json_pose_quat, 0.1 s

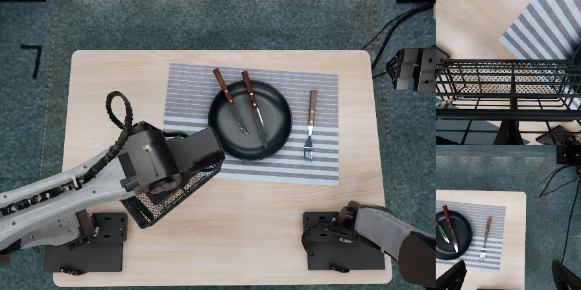R 276 -348 309, 47 2 -88, 3 -100 -1, 93. L 98 86 160, -1 -1 -100, 62 -78 0, 3. Camera 26 6 858, 20 -1 -98, 0 -100 1
{"right": {"position": [0.276, -0.348, 0.309], "rotation": [0.009, -0.970, -0.016, -0.244], "gripper": 0.093}, "left": {"position": [0.098, 0.086, 0.160], "rotation": [0.004, 0.944, 0.330, -0.005], "gripper": 0.003}}

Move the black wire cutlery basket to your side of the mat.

{"left": {"position": [0.044, 0.068, 0.152], "rotation": [-0.005, 0.962, 0.272, -0.003], "gripper": 0.000}}
